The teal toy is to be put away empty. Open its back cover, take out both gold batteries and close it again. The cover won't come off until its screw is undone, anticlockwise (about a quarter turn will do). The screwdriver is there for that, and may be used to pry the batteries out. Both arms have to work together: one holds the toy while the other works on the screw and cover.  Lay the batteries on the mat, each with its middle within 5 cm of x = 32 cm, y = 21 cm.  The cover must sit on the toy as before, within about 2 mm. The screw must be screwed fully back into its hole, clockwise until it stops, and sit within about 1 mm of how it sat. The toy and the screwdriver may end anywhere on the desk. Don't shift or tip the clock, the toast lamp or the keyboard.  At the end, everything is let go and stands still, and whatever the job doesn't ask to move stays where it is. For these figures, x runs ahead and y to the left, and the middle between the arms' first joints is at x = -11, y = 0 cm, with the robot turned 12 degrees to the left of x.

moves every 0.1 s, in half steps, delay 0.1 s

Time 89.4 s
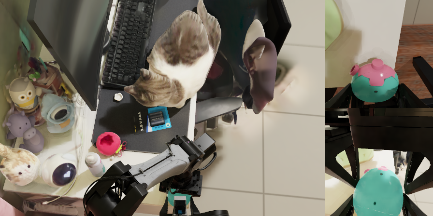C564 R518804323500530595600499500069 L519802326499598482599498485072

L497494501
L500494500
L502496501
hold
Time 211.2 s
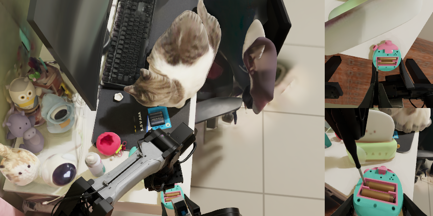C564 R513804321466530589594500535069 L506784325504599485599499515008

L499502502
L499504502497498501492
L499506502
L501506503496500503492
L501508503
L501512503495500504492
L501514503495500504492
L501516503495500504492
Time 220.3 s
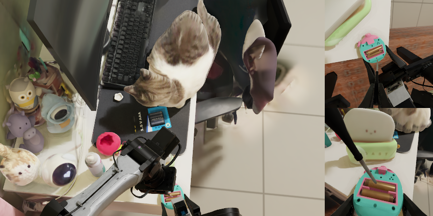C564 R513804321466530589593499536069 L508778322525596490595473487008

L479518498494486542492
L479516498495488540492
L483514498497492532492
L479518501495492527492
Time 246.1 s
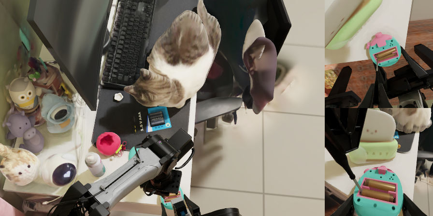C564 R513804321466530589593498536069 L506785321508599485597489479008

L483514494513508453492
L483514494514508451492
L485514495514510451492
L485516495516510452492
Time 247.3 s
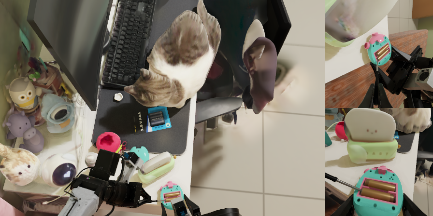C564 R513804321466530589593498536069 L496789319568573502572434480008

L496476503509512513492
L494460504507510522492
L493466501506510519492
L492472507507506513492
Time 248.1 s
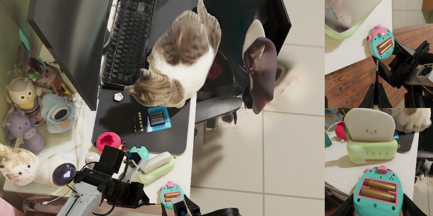C564 R513804321466530589593498536069 L495788317560580496577440479008

L504478518514504498492
L507478517515504497492
L507482517513504496492
L507488513509502496492
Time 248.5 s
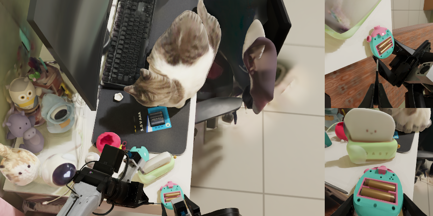C564 R513804321466530589593499536069 L494786317559581497578442477008

L506494510505500496492
L505498507
L504498506
L503498504
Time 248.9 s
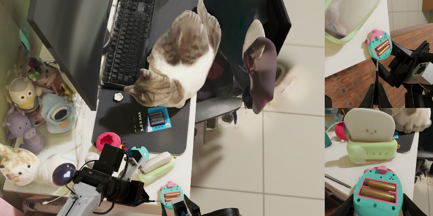C564 R513804321466530589593499536069 L495785318560580499577442474008

hold
hold
hold
hold
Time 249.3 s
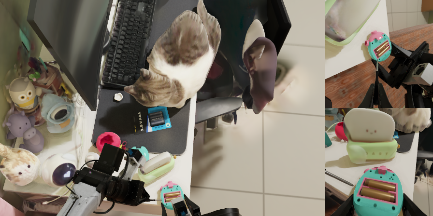C564 R513804321466530589593499536069 L495785318560580500577442474008

hold
hold
hold
hold
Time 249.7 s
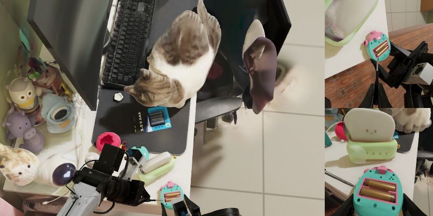C564 R513804321466530589593499536069 L495785318561579499576441474008

L490492506497502510509
L480482512493502519500
L468468519489504530500
L454466519485504542500
L443480511486500549500
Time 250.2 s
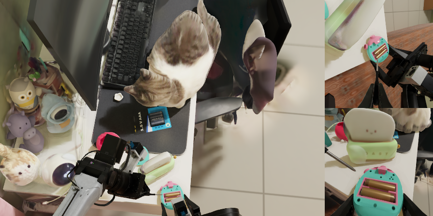C564 R513804321466530589593499536069 L495780323556582498579445474009

L436494501489494553500
L433504495492488555500
L434506498497484555500
L436504506500482554500
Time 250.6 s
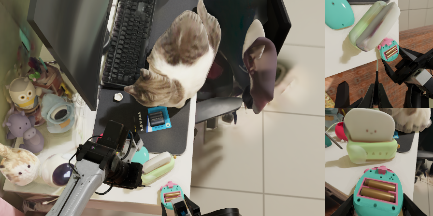C564 R513804321466530589593499536069 L489776327539592499589462476009

L436504510502478553500
L440514521512478547500
L445524528520478540500
L450536540531480532500
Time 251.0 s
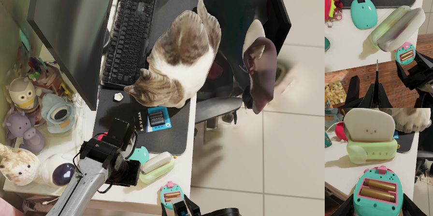C564 R513804321466530589593499536069 L483776329520598505596481482009

L456546547538482526500
L458546555545484523500
L465540565549486518500
L473544549552488513500
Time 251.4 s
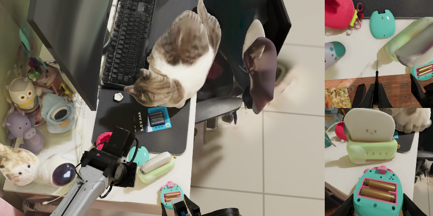C564 R513804321466530589593499536069 L478783334510598519599493486009

L480546530553490507500
L488536519540492505500
L492520525529492504500
L492516521518492505500
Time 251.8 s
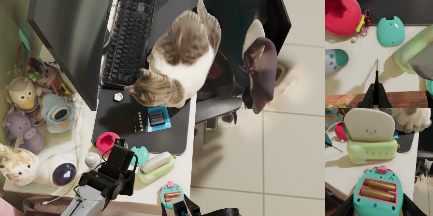C564 R513804321466530589593499536069 L476791335508593537599497487009

L488526501508492506500
L485534486498492508500
L482540478492494507500
L480546469484494510500
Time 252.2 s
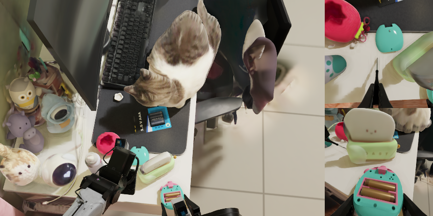C564 R513804321466530589593499536069 L477793337508590542599497488009

L480556465477494511500
L480552465477494511500
L478552464475496510500
L479546467477496511500
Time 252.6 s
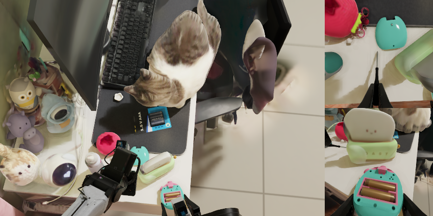C564 R513804321466530589593499536069 L477797335507593537599497488009

L479546467477496511500
L479538471481496511500
L479532476482496509500
L478530477482496509500
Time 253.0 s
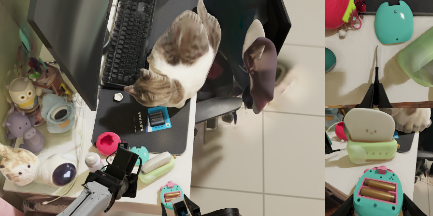C564 R513804321466530589593499536069 L477801334506595530599497488009

L480532478479496510500
L481528479481496511500
L482524482484498510500
L482514486489498508500
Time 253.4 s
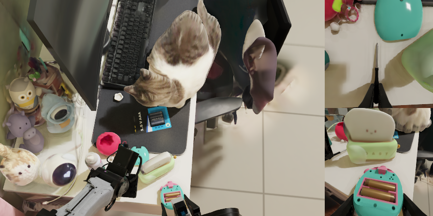C564 R513804321466530589593499536069 L477804333506597524599497489008

L482510486491498509500
L482508486494498508500
L481508488494498508500
L481508488494498508500
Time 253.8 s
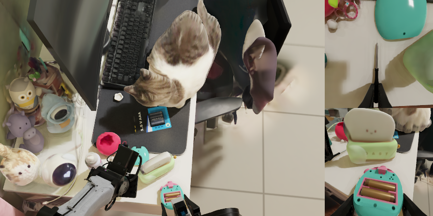C564 R513804321466530589593499536069 L477805332506597523599496489008

L483508489494498508500
L487506491496500507500
L490504493497500505500
L490504493497500505500
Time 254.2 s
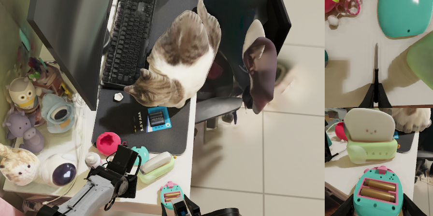C564 R513804321466530589593499536069 L476805332505598521599497490008

L490504493497498505500
L492504494
L494504495
L496502495
L497502496
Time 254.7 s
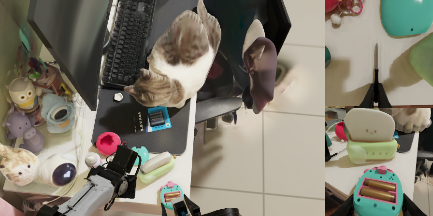C564 R513804321466530589593499536069 L475805331503598521599499490008

L497502496
L499502497
hold
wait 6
L499502497500500500540
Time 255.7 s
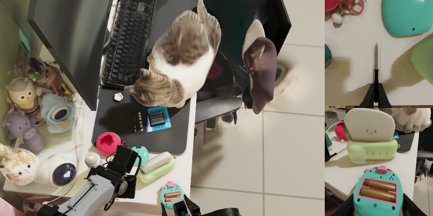C564 R513804321466530589593499536069 L475805331503598520599499490008

L499502497500500500540
R500500500 L500500500500500500528
L500500500500500500507
hold
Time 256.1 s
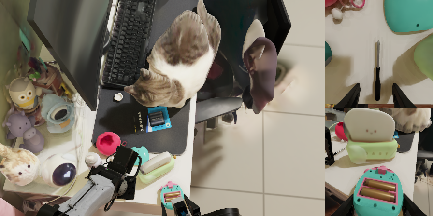C564 R513804321466530589593499536069 L474806330501598519600501490052

hold
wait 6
R502496501500502500500 L502492501
R502492501 L502486501
R505492503498510499500 L504470502504500497500
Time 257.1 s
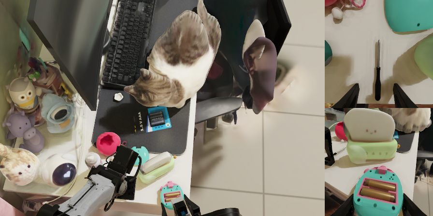C564 R513804321466530589593499536069 L474806330501598518600501490053

R507492504498516499500 L504454505506502496500
R510492507498520499500 L520428501498504495500
R518494509501522498500 L538408506494504495500
R524494510502520496500 L541416507492504494500
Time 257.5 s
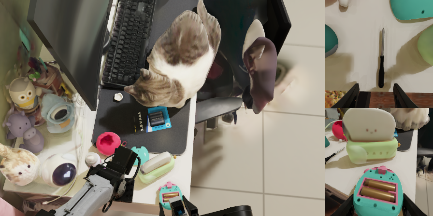C564 R512804321471533590595500531069 L473801328499599514600503490053

R526494511504520497500 L557430493485506495500
R528494512504522497500 L565446479476504499500
R529494513505520496500 L565454482476504499500
R531494514505520494500 L575458493484506496500
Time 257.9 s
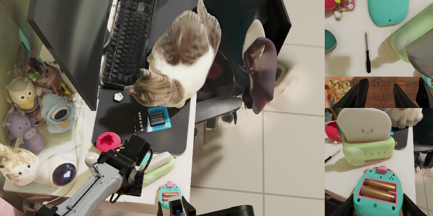C564 R511804321478534591597502523069 L481792328498600506599503486053

R535494515507520495500 L579462500487508495500
R535494515508520493500 L588466504489510495500
R537494516508518493500 L597470509491510495500
R537494516508518493500 L598476510491508495500
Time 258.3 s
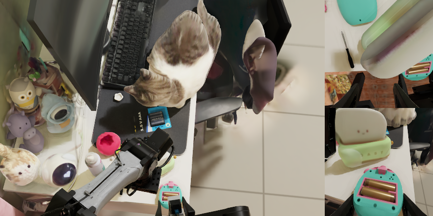C564 R511804321484535592599503516069 L492788328496600497598503481053

R537494516508518493500 L598480510491508495500
R533494515508520493500 L597490507491504495500
R532494516507520495500 L592496504491500495500
R532494516509520496500 L582500502493498496500
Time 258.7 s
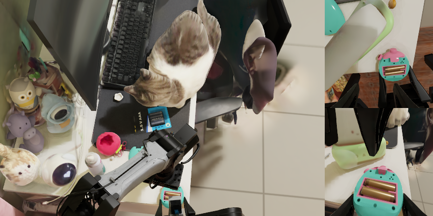C564 R513804321491534594600501509069 L506788330494600492597504476053

R532494516507516495500 L564498501494496495500
R529496515507512495500 L547504499496496494500
R525496513506510496500 L535508498499498493500
R520498513505508498500 L532512498499500493500
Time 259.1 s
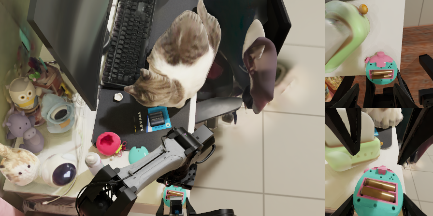C564 R515804322497533594600500504069 L514791329493599488597505477053

R514498512504506500500 L531512500502500492500
R514498512504506500500 L532512503503500490500
R514500512504506500500 L531508505503500490500
R512500511504506500500 L526510502503500490500
